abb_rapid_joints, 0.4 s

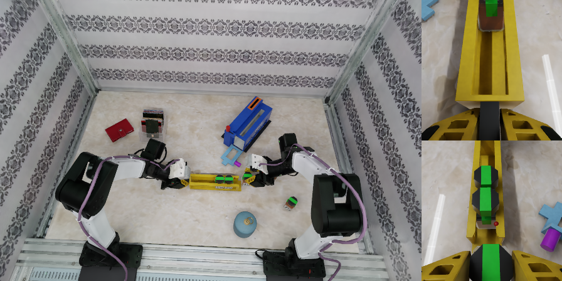R joints 5 96 54 -41 -50 -83, 279 -153 88, 1 77 -64, 100 2 3, 30. L joints -21 103 45 -9 46 61, 273 79 30, 1 -76 -65, -100 0 -2, 12. Camera -121 -27 954, 53 2 -85, 5 -100 1
T_ROB_R: MoveAbsJ [5.0,96.3,54.0,-41.2,-50.1,-83.4], vmax, fine, tool0;
T_ROB_R: g_MoveTo 29.8;
T_ROB_L: MoveAbsJ [-20.6,102.6,44.6,-8.5,45.8,60.6], vmax, fine, tool0;
T_ROB_L: g_MoveTo 12.0;

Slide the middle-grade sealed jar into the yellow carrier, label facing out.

T_ROB_R: MoveAbsJ [6.3,97.4,50.8,-35.9,-50.1,-80.5], vmax, fine, tool0;
T_ROB_R: g_MoveTo 0.0;
T_ROB_L: g_MoveTo 0.0;
